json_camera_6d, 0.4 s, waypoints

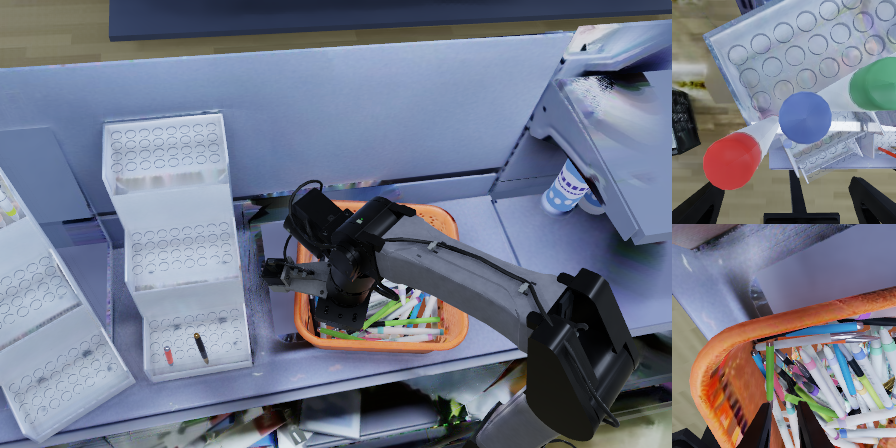R 4 124 853, -12 45 88, 22 -85 47, 21. L -467 60 608, -16 10 98, 98 -13 17, 92. Camera 893, 9 -52 -85
{"right": {"position": [0.004, 0.124, 0.853], "rotation": [-0.967, -0.256, -0.005, 0.224, -0.854, 0.469], "gripper": 0.021}, "left": {"position": [-0.467, 0.060, 0.608], "rotation": [-0.142, -0.987, 0.079, 0.977, -0.127, 0.170], "gripper": 0.092}}

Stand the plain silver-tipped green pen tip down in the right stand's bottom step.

{"right": {"position": [-0.007, 0.131, 0.860], "rotation": [-0.952, -0.306, -0.004, 0.257, -0.808, 0.529], "gripper": 0.021}, "left": {"position": [-0.466, 0.060, 0.608], "rotation": [-0.142, -0.987, 0.079, 0.977, -0.127, 0.170], "gripper": 0.092}}
